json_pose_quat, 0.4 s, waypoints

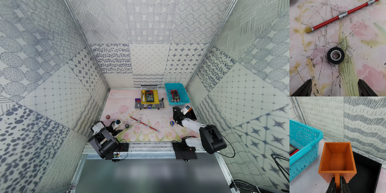R 302 -376 129, 55 -77 -31, -82 -57 -3, 6. L 161 297 70, 38 -64 -67, -86 -51 0, 69. Camera -113 57 887, 63 -1 -77, -1 -100 0
{"right": {"position": [0.302, -0.376, 0.129], "rotation": [0.260, 0.712, -0.383, 0.528], "gripper": 0.006}, "left": {"position": [0.161, 0.297, 0.070], "rotation": [0.200, 0.794, -0.454, 0.352], "gripper": 0.069}}

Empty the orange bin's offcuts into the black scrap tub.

{"right": {"position": [0.293, -0.296, 0.229], "rotation": [0.164, 0.769, -0.267, 0.558], "gripper": 0.000}, "left": {"position": [0.161, 0.296, 0.070], "rotation": [0.200, 0.792, -0.459, 0.348], "gripper": 0.070}}
